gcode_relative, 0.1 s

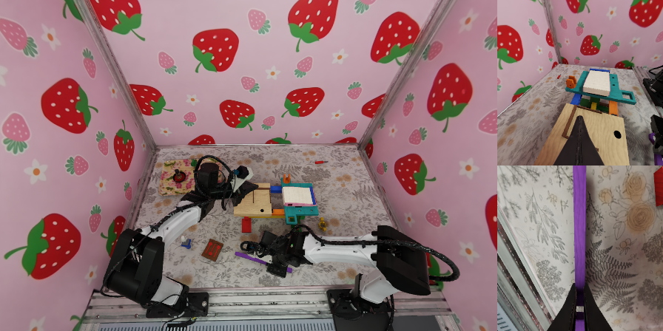R 119 -17 35, 8 22 -97, 95 -32 1, 11. L 329 41 230, 28 -93 -25, -96 -27 -5, 0. Camera -107 71 893, 63 -1 -78, -2 -100 0

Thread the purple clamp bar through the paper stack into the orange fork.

T1 G91 G1 X0.4 Y-0.1 Z0.6 A0.0 B0.0 C0.0 S0.0
